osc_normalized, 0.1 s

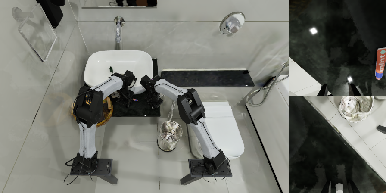R 369 -23 13, 0 0 -100, -68 -74 0, 25. L 360 139 48, -2 -9 -100, 88 -46 3, 31. Camera -151 20 905, 56 1 -83, 1 -100 -1

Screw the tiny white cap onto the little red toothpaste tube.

[0.002, 0.002, 0.000, 0.002, -0.006, 0.001, 0.74, 0.000, 0.000, 0.000, 0.000, 0.000, 0.000, 0.38]
